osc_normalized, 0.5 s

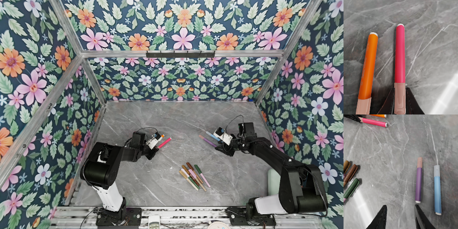R 321 -195 106, 37 57 -73, 84 -54 0, 42. L 350 156 17, 46 -52 -72, -75 -66 0, 14. Camera -113 57 903, 64 1 -77, 0 -100 -1

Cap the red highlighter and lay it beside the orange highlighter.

[0.004, -0.001, 0.000, 0.002, -0.002, -0.004, 0.09, 0.000, -0.002, -0.005, 0.000, 0.000, 0.000, 1.00]
